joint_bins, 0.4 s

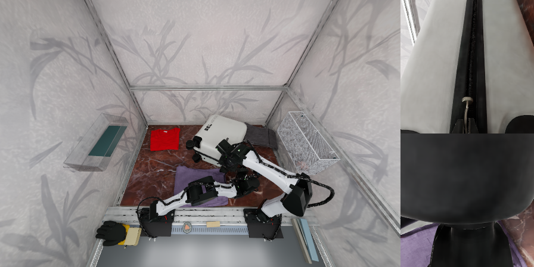R joints 44 87 77 -66 8 76, 245 -100 172, 28 6 -96, -51 -84 -21, 43. L joints -77 147 101 33 -83 77, 286 -194 123, 99 10 -2, -1 -3 -100, 3. Camera -113 46 892, 64 1 -77, 1 -100 -1

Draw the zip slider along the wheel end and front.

126 128 128 129 127 126 0 136 146 161 120 137 134 0
